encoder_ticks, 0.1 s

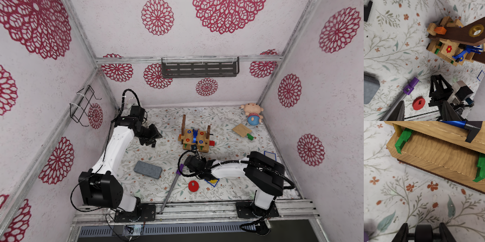R joints 61 103 50 -6 32 41, 266 -11 42, 69 12 -72, 19 -98 1, 31. L joints -8 86 81 -66 25 -34, 310 189 223, 26 -46 -85, 29 -80 52, 41. Camera -133 65 891, 64 -1 -77, -3 -100 -1
2741,3221,2616,1976,2410,2513,31,1954,3022,2971,1302,2333,1657,41

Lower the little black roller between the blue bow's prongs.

2719,3172,2783,1764,2414,2520,0,1954,3022,2971,1302,2333,1657,40
